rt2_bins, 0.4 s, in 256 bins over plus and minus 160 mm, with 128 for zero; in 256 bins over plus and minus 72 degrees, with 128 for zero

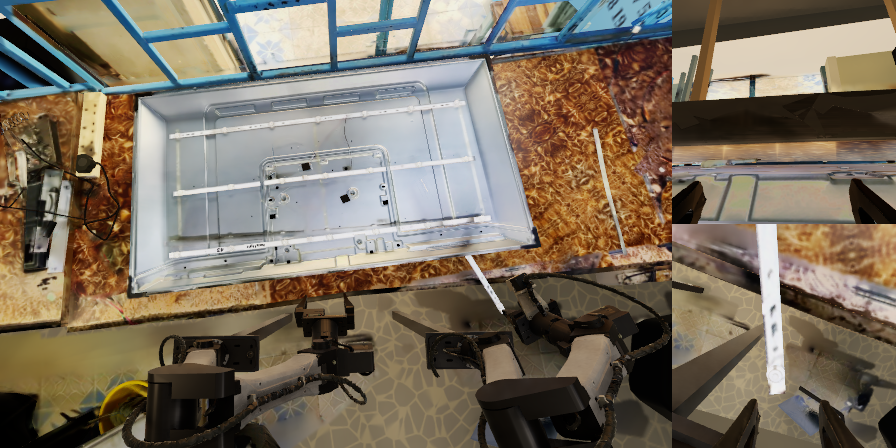R 95 -419 40, 27 13 -95, 42 -91 -1, 41. L 127 39 35, 70 2 -72, -2 100 1, 93. Camera 150 -4 866, 20 2 -98, -2 -100 -2

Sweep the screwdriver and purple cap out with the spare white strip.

0 128 128 128 128 129 128 140 128 128 128 128 128 128 0
